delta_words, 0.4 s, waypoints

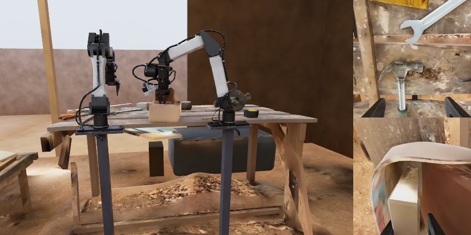R -76 140 1152, -5 99 14, 11 -14 98, 34. L -414 99 1340, -3 98 19, 99 0 13, 70. Camera 237, 0 19 98, 100 1 0

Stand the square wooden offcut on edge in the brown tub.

R right 1 down 12 away 1 tipright 2 close 1 L up 1 tipaway 0 close 1
